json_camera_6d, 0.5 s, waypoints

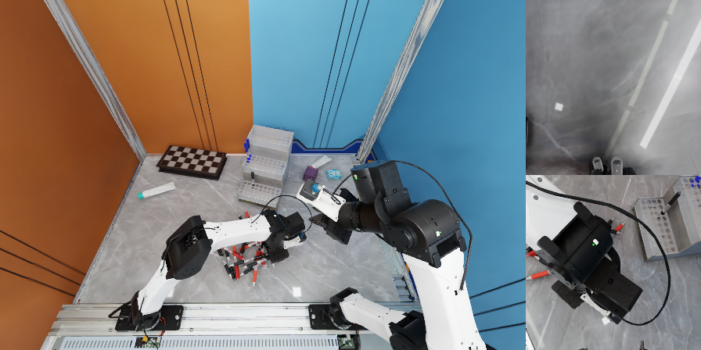R 129 96 552, -49 11 86, 47 -80 37, 28. L 49 297 855, 8 63 77, 33 72 -62, 14. Camera 878, 0 -65 -76
{"right": {"position": [0.129, 0.096, 0.552], "rotation": [-0.731, -0.590, -0.342, 0.473, -0.800, 0.369], "gripper": 0.028}, "left": {"position": [0.049, 0.297, 0.855], "rotation": [0.942, -0.302, 0.150, 0.328, 0.716, -0.616], "gripper": 0.014}}

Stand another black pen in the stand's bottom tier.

{"right": {"position": [0.129, 0.097, 0.552], "rotation": [-0.731, -0.592, -0.340, 0.474, -0.799, 0.370], "gripper": 0.028}, "left": {"position": [0.088, 0.175, 0.762], "rotation": [0.817, -0.542, -0.198, 0.412, 0.789, -0.456], "gripper": 0.000}}
